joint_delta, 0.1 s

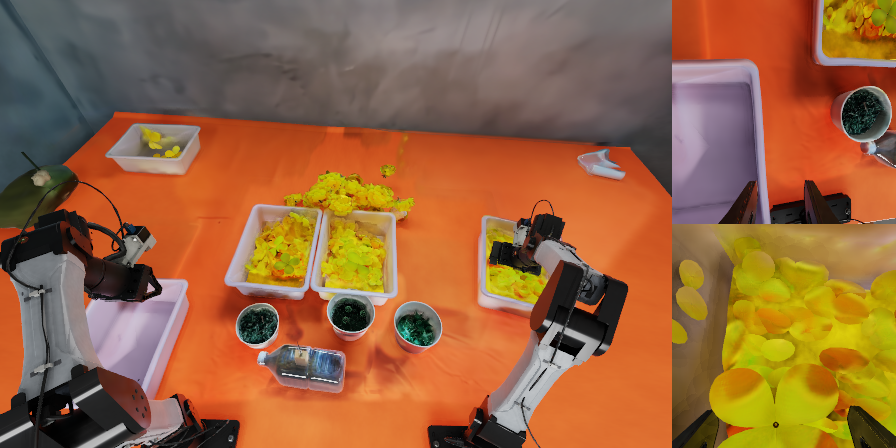R joints -26 117 85 -27 -6 -9, 461 -518 74, 50 -13 -86, -27 -96 -1, 87. L joints 33 78 85 -87 19 35, 231 399 245, 31 -18 -93, -8 -98 16, 33. Camera -88 15 834, 66 -1 -75, 2 -100 3

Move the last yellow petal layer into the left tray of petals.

R504502501500504503501 L500500500500500500499
